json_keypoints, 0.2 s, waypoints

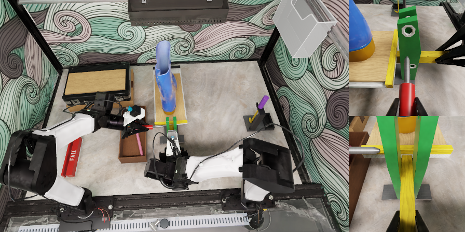R 205 -30 91, 86 1 -51, 2 -100 1, 16. L 274 76 130, 2 -89 -46, -100 -3 1, 17. Camera -124 -23 853, 52 -2 -85, -5 -100 -1
{"right": {"points": [101.9, -30.8, 152.5, 204.7, -11.6, 91.0, 205.2, -47.7, 91.3]}, "left": {"points": [270.7, 181.9, 185.6, 254.9, 75.0, 130.3, 292.3, 76.2, 129.9]}}

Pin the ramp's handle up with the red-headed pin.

{"right": {"points": [106.3, -31.3, 185.2, 206.4, -19.4, 119.2, 206.9, -39.4, 119.4]}, "left": {"points": [269.9, 183.9, 219.7, 261.4, 76.7, 165.3, 281.4, 77.2, 164.9]}}
